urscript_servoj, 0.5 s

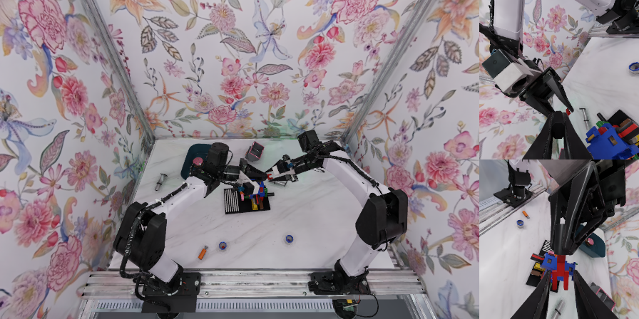R joints 17 101 89 -57 -57 -95, 322 -56 239, -6 86 -51, 86 30 41, 32. L joints -28 90 64 3 58 82, 297 -19 269, 3 -98 -22, -48 17 -86, 15. Camera -124 71 882, 63 -1 -77, 0 -100 1
servoj([0.2979, 1.7691, 1.5483, -0.9873, -0.9969, -1.6499]) # right
rq_move(167) # right
servoj([-0.4965, 1.5785, 1.1150, 0.0532, 1.0140, 1.4301]) # left
rq_move(214) # left

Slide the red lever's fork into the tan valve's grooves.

servoj([0.2228, 1.7748, 1.6229, -1.1574, -1.0176, -1.7696]) # right
rq_move(166) # right
servoj([-0.4964, 1.5785, 1.1150, 0.0523, 1.0140, 1.4301]) # left
rq_move(255) # left
